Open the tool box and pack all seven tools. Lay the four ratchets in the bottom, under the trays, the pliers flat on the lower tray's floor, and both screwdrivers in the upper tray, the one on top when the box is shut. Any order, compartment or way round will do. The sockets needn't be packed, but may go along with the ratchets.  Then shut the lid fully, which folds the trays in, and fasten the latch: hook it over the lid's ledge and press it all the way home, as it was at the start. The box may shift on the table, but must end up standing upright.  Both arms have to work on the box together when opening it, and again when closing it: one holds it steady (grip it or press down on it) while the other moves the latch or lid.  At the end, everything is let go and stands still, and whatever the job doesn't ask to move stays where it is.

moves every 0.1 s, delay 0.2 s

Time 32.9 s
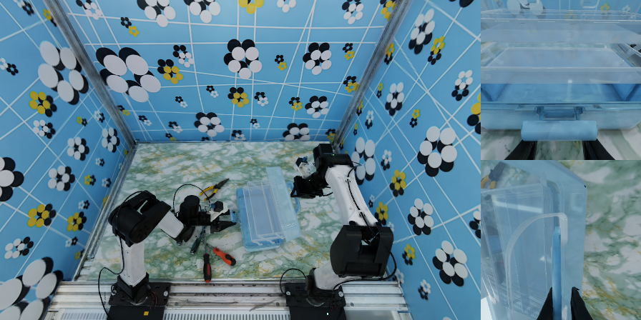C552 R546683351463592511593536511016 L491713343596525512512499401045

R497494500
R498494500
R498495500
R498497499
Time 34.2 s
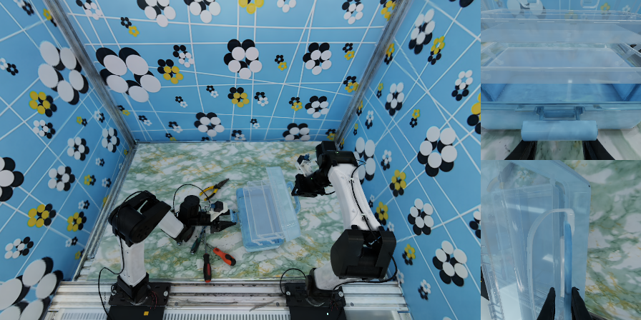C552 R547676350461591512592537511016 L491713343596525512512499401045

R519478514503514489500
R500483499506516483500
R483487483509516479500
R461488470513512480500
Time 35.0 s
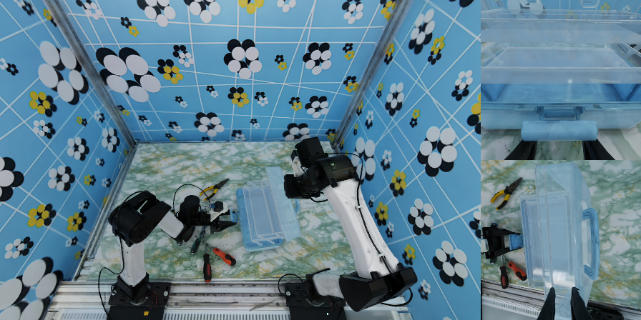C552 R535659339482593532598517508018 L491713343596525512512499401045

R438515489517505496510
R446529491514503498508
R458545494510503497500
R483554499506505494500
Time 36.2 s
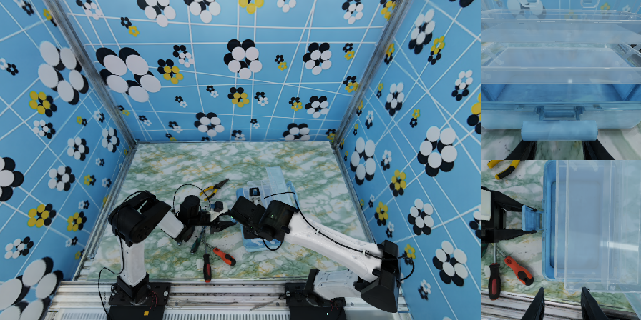C552 R509681322493591540599501515036 L491713343596525512512499401045

R501502506504501498500
R500501504
hold
hold
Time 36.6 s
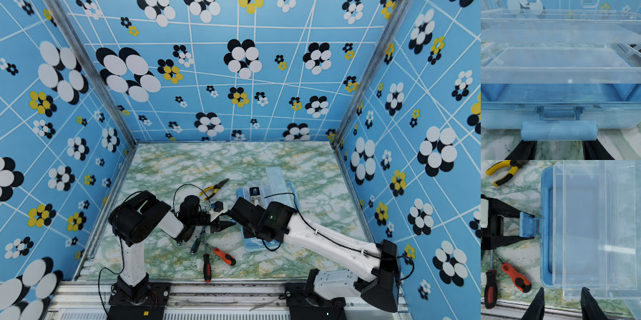C552 R509681324495590544599499513036 L491713343596525512512499401045

hold
hold
hold
hold
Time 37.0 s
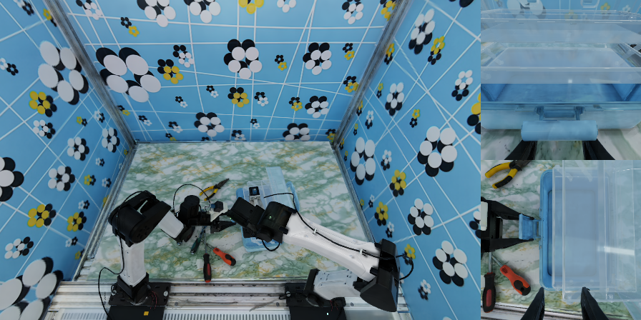C552 R509682324495589545599499513036 L491713343596525512512499401045

R500511499
R500521499
R500526499
R497523500
R495516502501500504500
R494512503501500504500
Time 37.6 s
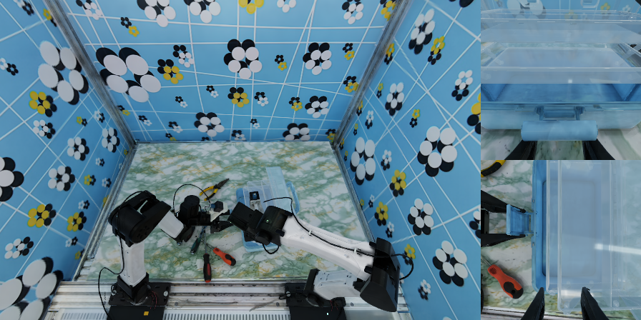C552 R511689323499590543599495513036 L491713343596525512512499401045

R494508502501500504500
R495506502501500504500
R496504501501500503500
R497501501
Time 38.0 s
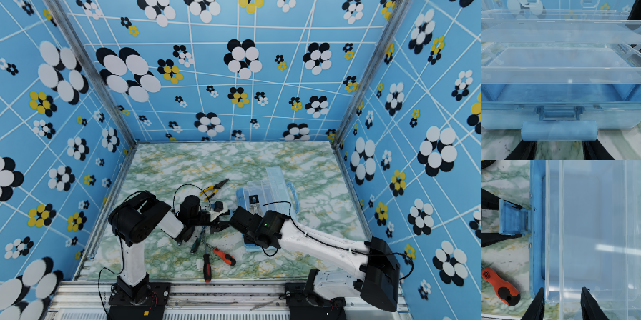C552 R510694324498590544599496513036 L491713343596525512512499401045

R497498501
R498498500
R499498500
R499498500
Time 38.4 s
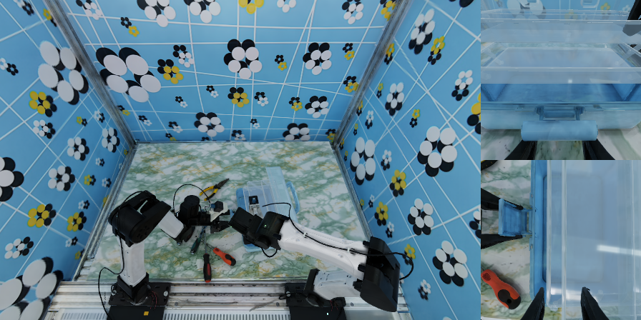C552 R510696324497589544599497513036 L491713343596525512512499401045

R499498500500500501465
R499498500500500501465
R499498500500500501485
R498498500
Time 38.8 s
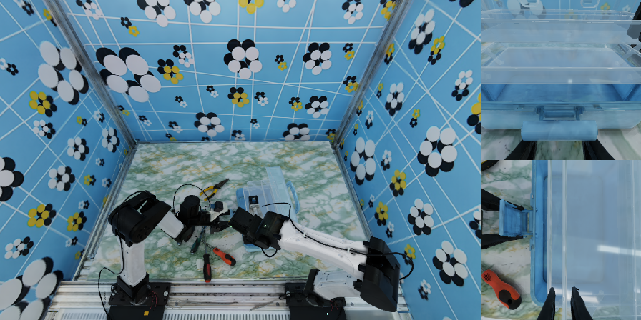C552 R510696324497589545599497513009 L491713343596525512512499401045

R498498500
R498498500
R509492501
R520485503
R532484504
R539485505 L500502501
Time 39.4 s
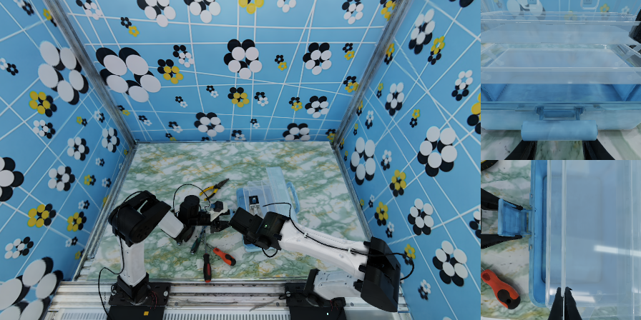C552 R511695324496589545599498513002 L491712343596524511512499401045

R542492506 L499503501
R541498506 L499503501
R540505506 L499503501
R538510506 L500503501
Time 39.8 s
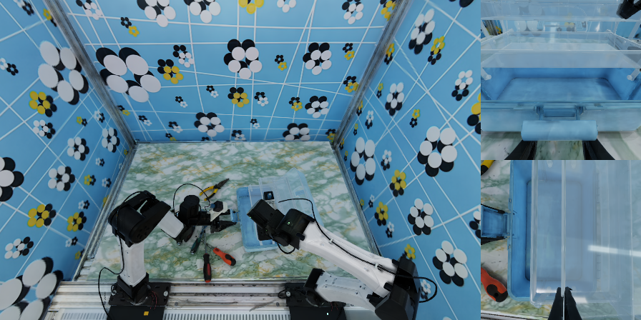C552 R523690325494589545599500512002 L491712343596524511511499401045

R531513506 L500502501
R524514506 L499501502
R516512506 L500500503
R512511505500497501499 L500500503
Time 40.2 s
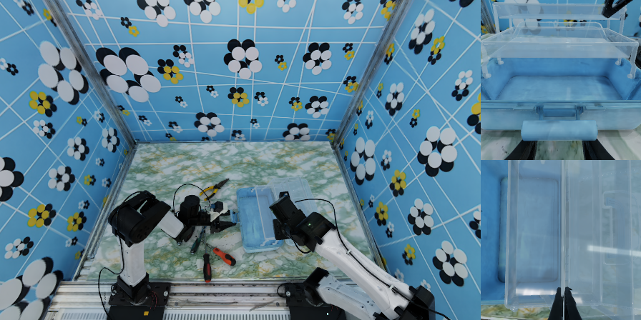C552 R536693326497590544599498511002 L491713342596525510511498401045

R505506504500497502499 L500499503
R500502504500497502499 L500499503
R496499503500497502499 L500500503
R496499503 L500500502
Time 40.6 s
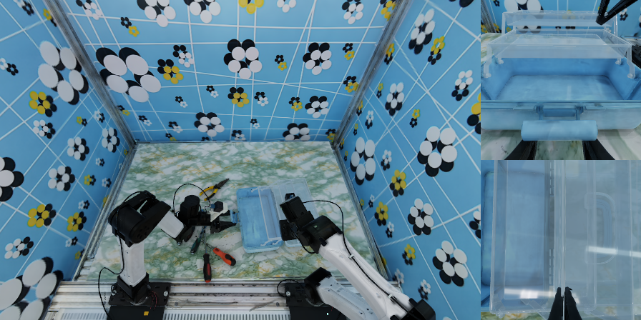C552 R541697327497590544599498512002 L491713342596525510511498401045

R495499503 L500500502
R496499503 L500500502
R496499503 L499499502
R496499502 L499500502
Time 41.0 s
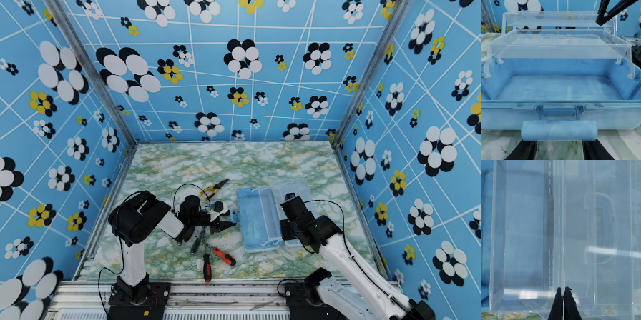C552 R541697327497590544599498512002 L491713342596525510511498401045

R496499502
R496499501
R496499501
R497499501
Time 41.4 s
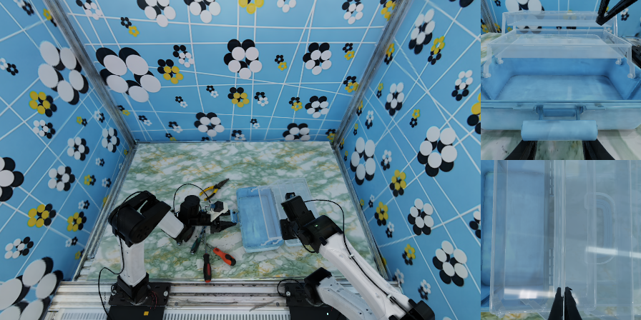C552 R541697328496590544599498512002 L491713342596525511512498401045

R498499501
hold
hold
hold
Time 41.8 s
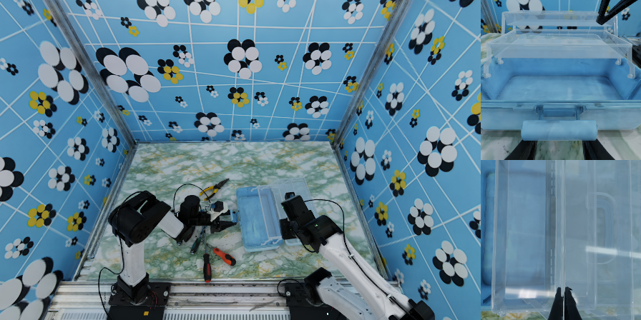C552 R541697328495590544599499513002 L491713343596525511512498401045

R499499500500500500519 L501500499500500500519
R499499500500500500519 L500500499500500500519
R501499500501501500514 L500500499500501500514
R504499500 L500499498
R505500499500502497500 L501499497
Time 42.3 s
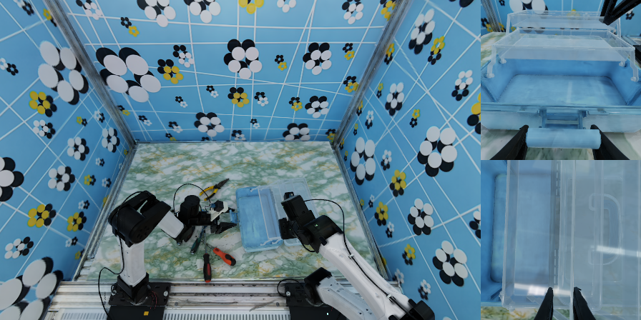C552 R539697328492590544599502515020 L491713343596526513514498401062

R506501499500502497500 L501499496
R506489499500502497500 L488494495500501501500
R507478499500502497500 L475490493500501503500
R510469499499502498500 L462479492499501512500
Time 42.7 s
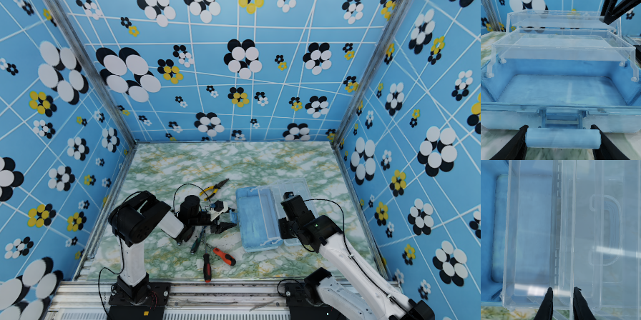C552 R539696328492589544599502515020 L491713343596526513514498401062

R514469498498501497500 L456469494499502520500
R528473496496501497514 L458477492489490521496
R539476496494500496514 L460494490477478519495
R539481494494498497514 L456514490466465518492
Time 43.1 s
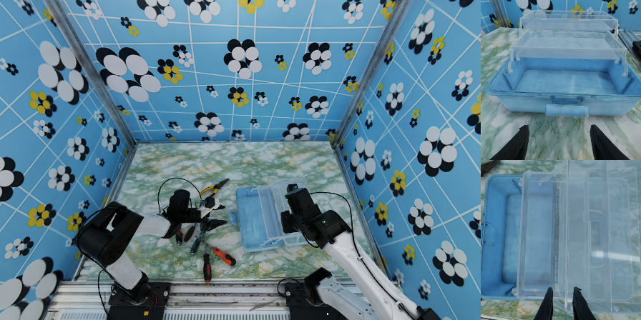C552 R541684331492587549599502513023 L480703344593534517518501402062

R530485493494495498507 L451521495462457516494
R514496491493492499500 L448519499461452515492
R504503491493492499500 L447516501462449514495
R497507491494493500500 L446513502463448514492
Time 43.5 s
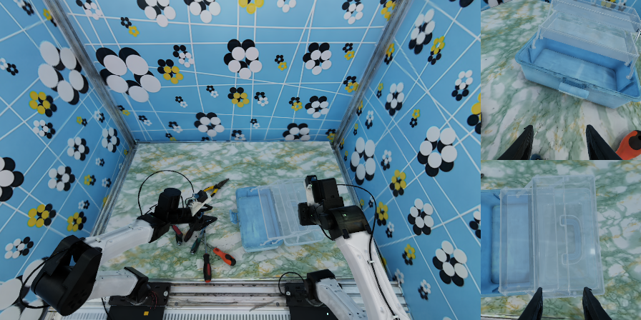C552 R554675332497587550600499507039 L469700342579552532546483413053

R497506493496496501500 L446505505466447514494
R498504494497498501500 L446499505468447513492
R499504495497499501500 L445498502469447513495
R499504495497499501500 L444500498468447514492
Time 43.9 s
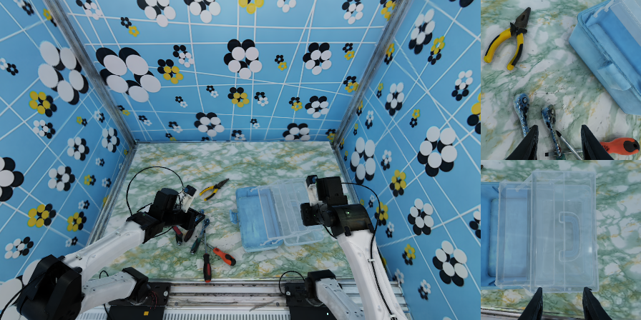C552 R554675331496588547599499512039 L455703342553574541582467453043

R499503497 L442502496467447514494
R500502498 L441503494467447515492
R500502499 L441501490467447515495
L445499488469450514493
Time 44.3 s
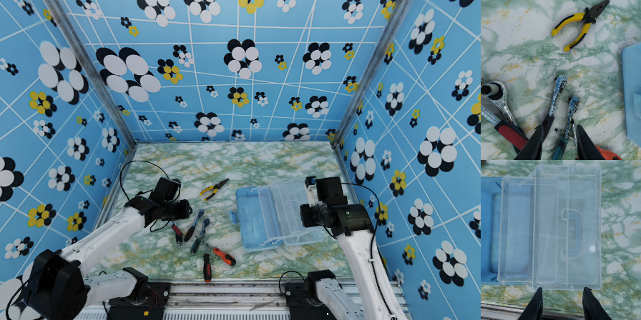C552 R554676330494589545599500514039 L442701344525590535595471507033

L448498486470452514495
L462498484478467511500
L475498483485480509500
L485497483491491507500
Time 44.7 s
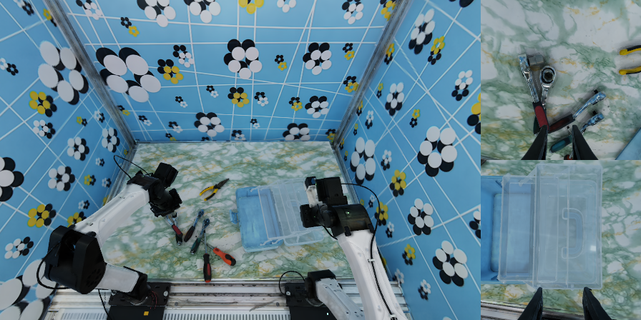C552 R554676330494589545599500514039 L429701346504599515582489556026

L489496487494495505500
L491496492496497505500
L491495494497497504500
L492496496498498504500
